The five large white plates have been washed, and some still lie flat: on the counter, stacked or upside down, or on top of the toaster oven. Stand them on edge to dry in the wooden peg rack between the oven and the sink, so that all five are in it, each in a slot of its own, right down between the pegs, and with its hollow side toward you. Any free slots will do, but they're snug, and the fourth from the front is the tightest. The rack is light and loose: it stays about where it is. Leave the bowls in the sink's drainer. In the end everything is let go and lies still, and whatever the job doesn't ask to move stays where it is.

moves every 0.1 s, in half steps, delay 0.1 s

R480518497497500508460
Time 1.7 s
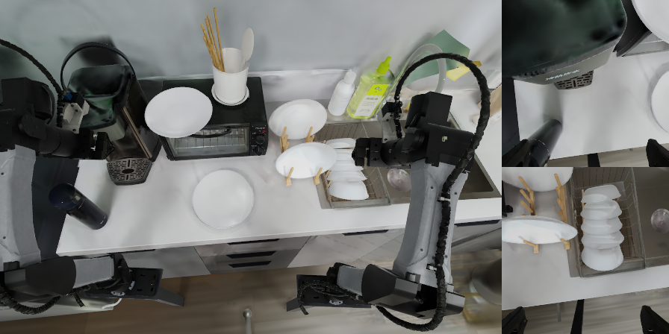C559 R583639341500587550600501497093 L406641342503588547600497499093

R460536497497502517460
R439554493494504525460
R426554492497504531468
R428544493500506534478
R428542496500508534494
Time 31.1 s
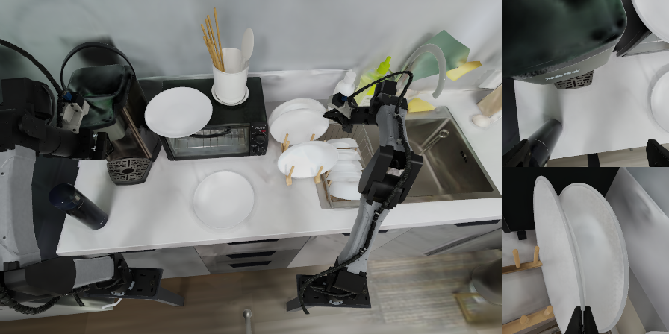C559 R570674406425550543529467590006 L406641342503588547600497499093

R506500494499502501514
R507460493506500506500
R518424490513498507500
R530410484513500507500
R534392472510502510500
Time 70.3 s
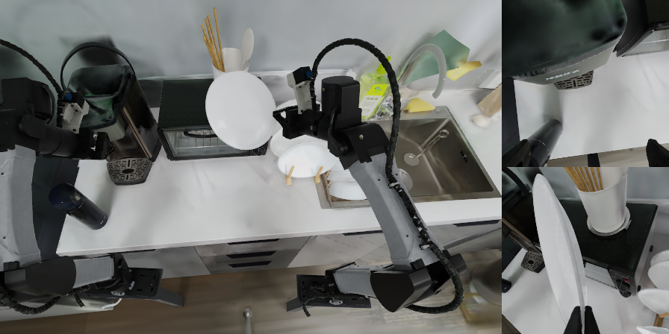C559 R520624361437545563577531555005 L406641342503588547600497499093

R494498514
R499508513
R500510511
R500512511
R501514510
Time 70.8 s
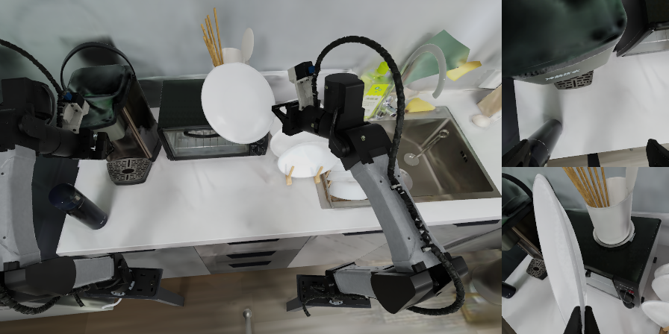C559 R519620362435540564576531558005 L406641342503588547600497499093

R501512507
R503506503
R503504500
R504502501
hold
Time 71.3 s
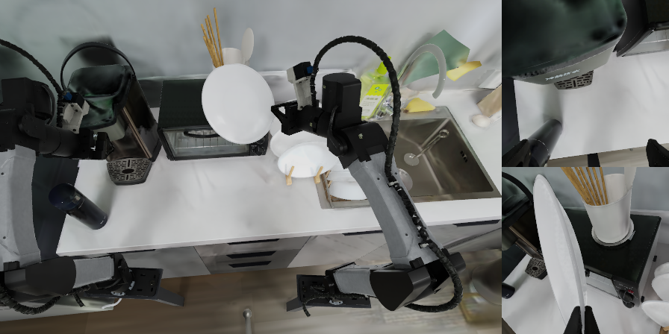C559 R519622363435541564576531557005 L406641342503588547600497499093

hold
hold
hold
R528492500510492490497
R555484501523486480497
R576476500531478472497
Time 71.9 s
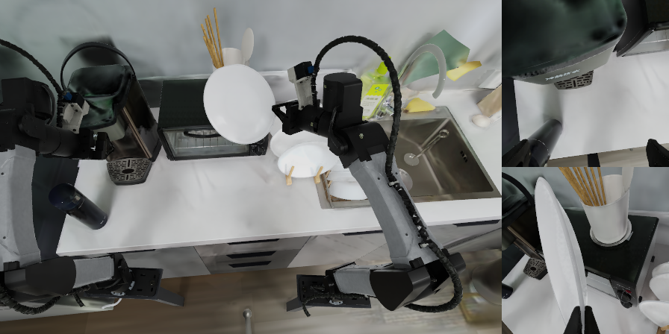C559 R521622364436541565577529557005 L406641342503588547600497499093

R579470494537472466497
R569468484538464464497
R559474480535458465497
R558488481532458465497
R558498481530458465497
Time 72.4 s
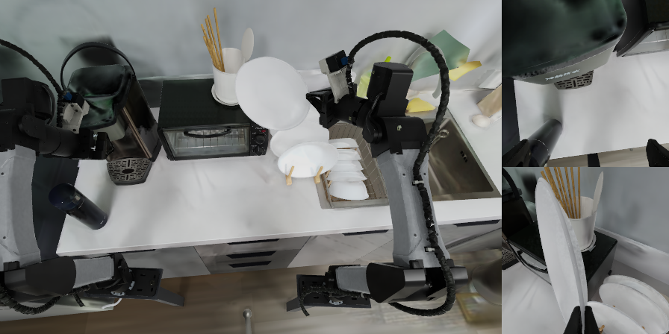C559 R541613367439537570575497566005 L406641342503588547600497499093

R558506481528458466497
R556506480530458467497
R556506477531458469497
R554506474531458472497
R551508474530458473497
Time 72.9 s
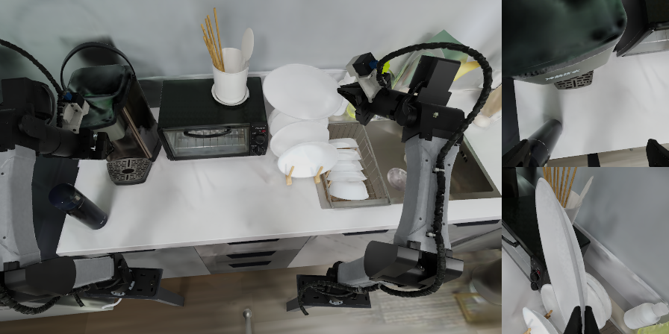C559 R560610369439535571561463570005 L406641342503588547600497499093

R547510473530458476497
R535528473524460482497
R525544472518464487497
R504568476506468497497
R491584480497472503497
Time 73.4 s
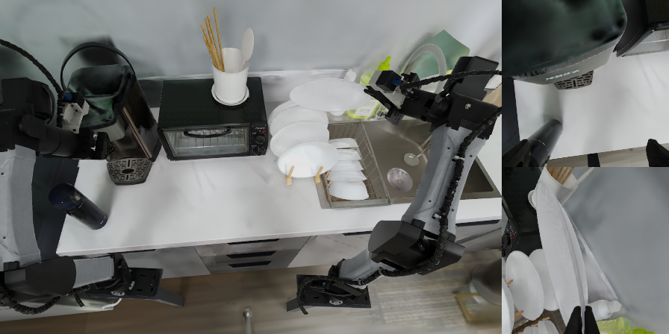C559 R575611370439534571540436565005 L406641342503588547600497499093

R480602489484476510497
R477602494480480514497
R475594500479484516497
R476588504476486516497
R473574502476488516497
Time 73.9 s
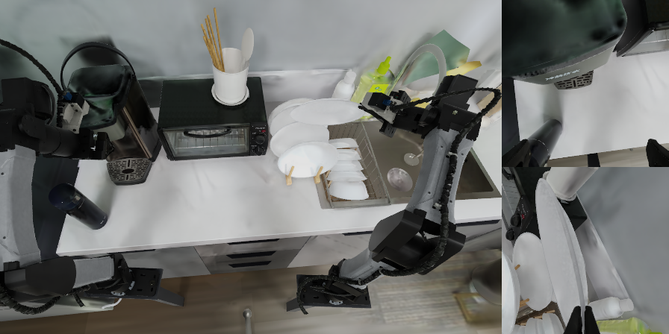C559 R576627372436539566534437570005 L406641342503588547600497499093

R476568499477490514497
R477564497479492513497
R480562497479492513497
R480558497477492514497
R480552494479492513497
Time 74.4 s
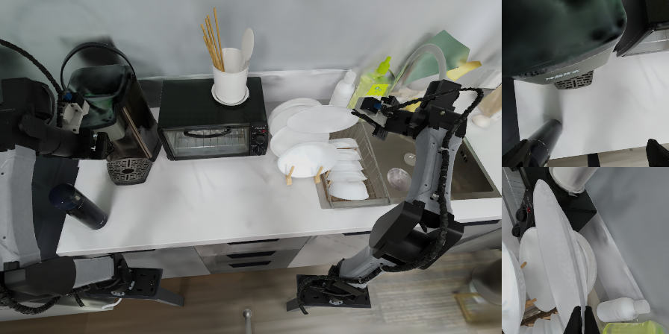C559 R575635374435542563533441574005 L406641342503588547600497499093

R480550492479492513497
R479546490480492514497
R477546489480492514497
R477548489480492514497
R479548487480492514497
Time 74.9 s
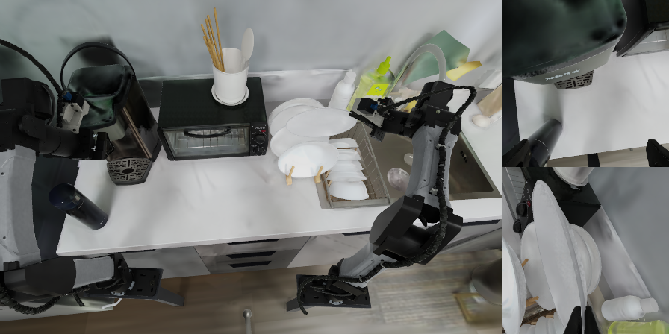C559 R576639376435545562533444576005 L406641342503588547600497499093

R479540485482492516497
R479536485482492516497
R476530482483492514497
R476530482483492514497
R477528480483492517497
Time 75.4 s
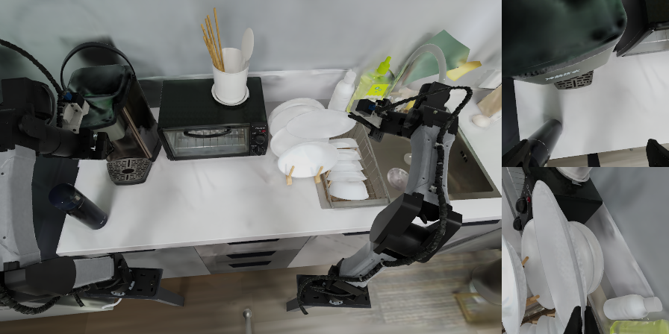C559 R576641377436546561533444576005 L406641342503588547600497499093

R477528480483492517497
R477526480485492516497
R477518480486492514497
R480506480490492513497
R483498483493494513497
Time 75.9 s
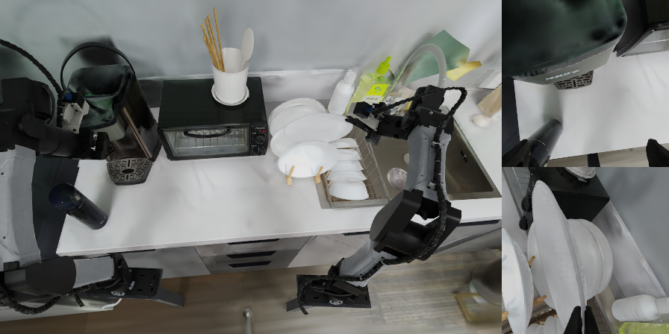C559 R575645376434547558533449579005 L406641342503588547600497499093

R490494487494496509497
R494496492
R499498496
R501496501
R503496503
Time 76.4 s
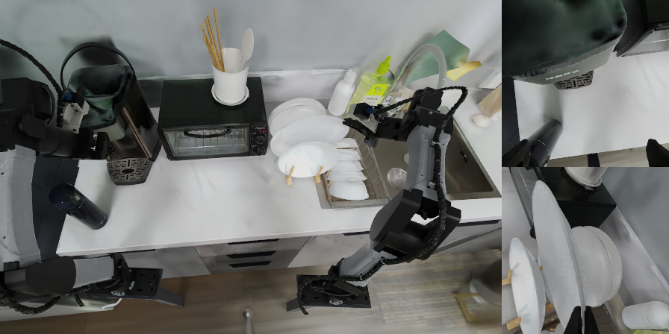C559 R573645374430546555534453582005 L406641342503588547600497499093

R503494503
R503494503
R503492503
R503494503
hold
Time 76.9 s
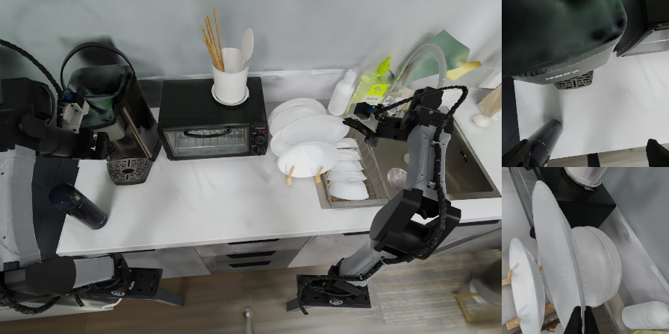C559 R573644374430546555534453582005 L406641342503588547600497499093

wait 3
R501508499501500501497
R503514497500500506497
R503524494500498508497
R500534492499498513497
R503544494497498511497
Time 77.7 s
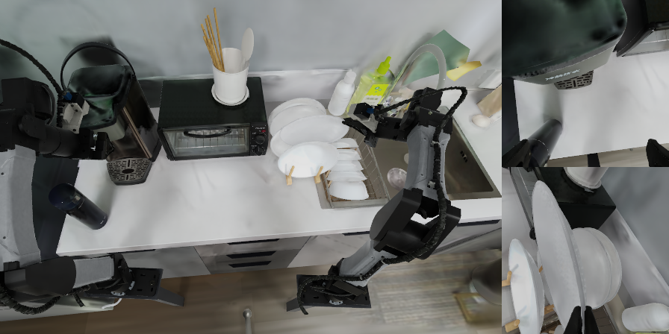C559 R572645374429545555534453582005 L406641342503588547600497499093

R504548499497498508497
R501548504497498506497
R501554507496500504497
R500560506494500503497
R500562506492500503497
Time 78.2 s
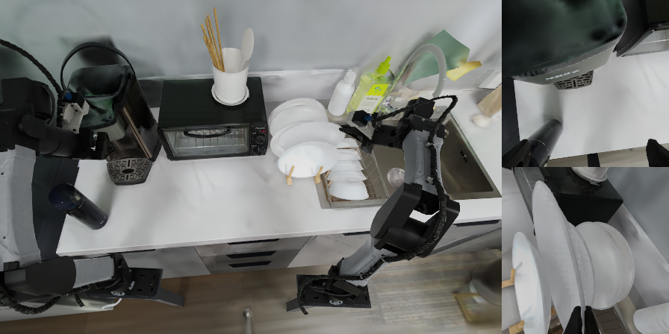C559 R573653374427543553535457583005 L406641342503588547600497499093

R501564507489500500497
R501566507486502500497
R499568504483502500497
R499568501482502499497
R499562501483502497497
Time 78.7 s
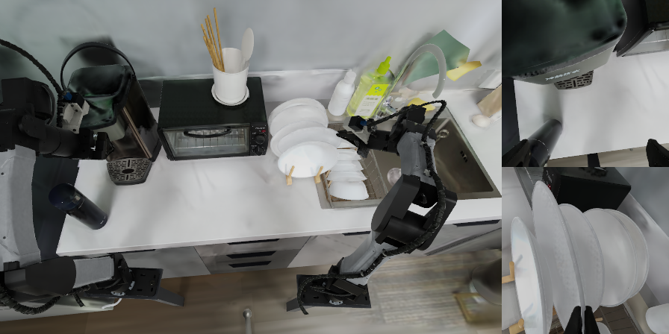C559 R573662376426544551535462585005 L406641342503588547600497499093

R499556499482502496497
R500552497484502496497
R499548496484502496497
R500546497486502494497
R499542496487502493497
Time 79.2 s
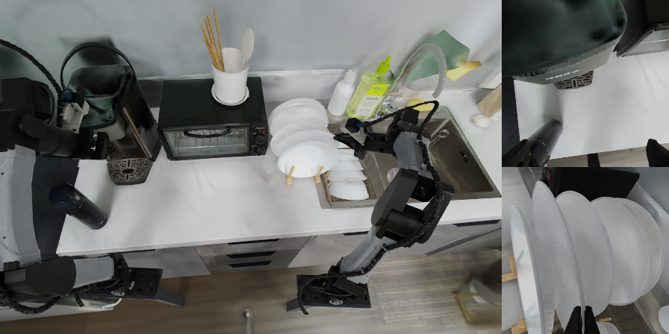C559 R573668378425546548535466587005 L406641342503588547600497499093

R500542497487502493497
R500544497487502493497
R500542497489502494497
R500538497489502494497
R501532496491502494497
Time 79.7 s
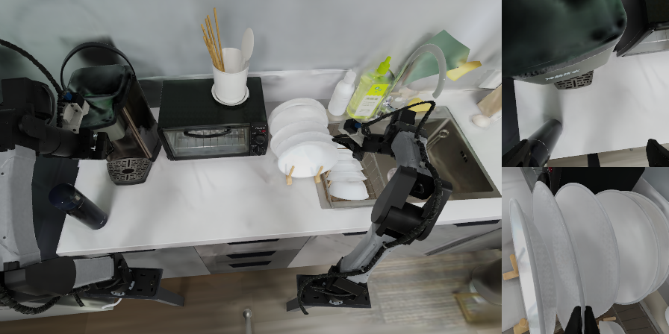C559 R573671378425547547535469588005 L406641342503588547600497499093

R503530494491502494497
R503528494491504494497
R503528494491504494497
R501526496491502494497
R501516496494502497497
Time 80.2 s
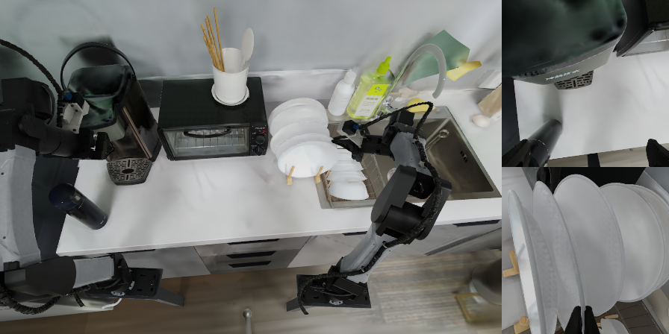C559 R573673378426549546535469588005 L406641342503588547600497499093

R499510496
R499510496
R499508496
R499508496
R499508496
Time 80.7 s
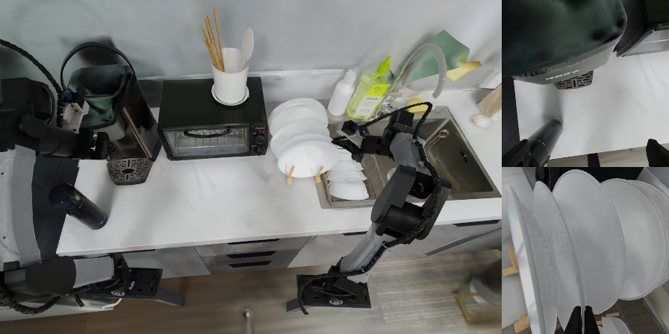C559 R573673378427550547536470588005 L406641342503588547600497499093

R499508496
R499508496
R500506497
R500506497
R500506497
R500506497
R500506497
R500506497
R500506497
R501506499
R501506499
R501506499
R501504499497500497515
R503504497497500497515
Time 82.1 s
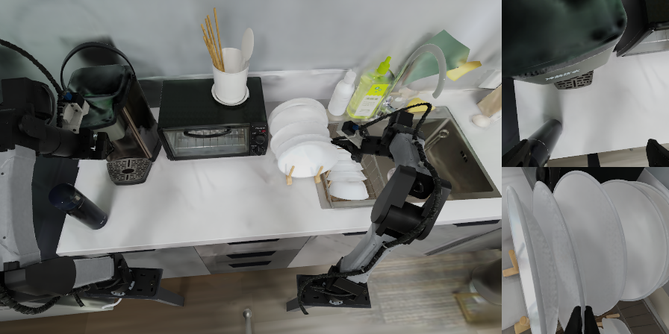C559 R573673378426549547536470588005 L406641342503588547600497499093

R506500494499500499511
R511488497
R523478491
R530468487
R539450474
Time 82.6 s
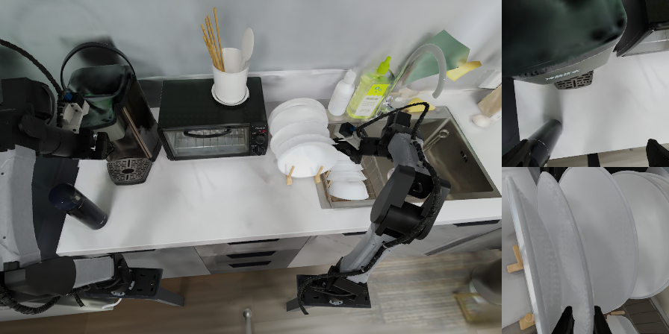C559 R573675376427553544534472590018 L406641342503588547600497499093

R547434470506500503500
R544420462507500504500
R537410452507498504500
R522412449509498506500
R511412449509498506500
